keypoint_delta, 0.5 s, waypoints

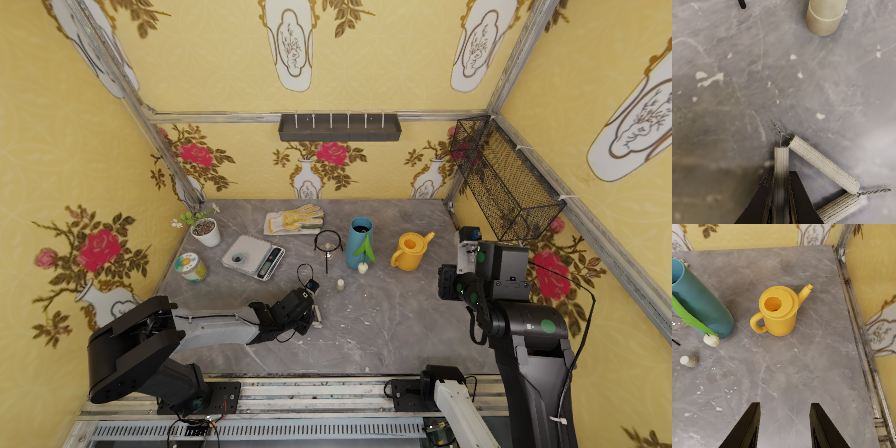R 262 507 274, 5 71 70, 100 0 -7, 34. L -98 784 285, 30 83 46, 82 1 -57, 9. Camera 800, -1 77 64, 100 1 0

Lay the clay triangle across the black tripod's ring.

R500500500504500500495500500 L495447500485508497501508486
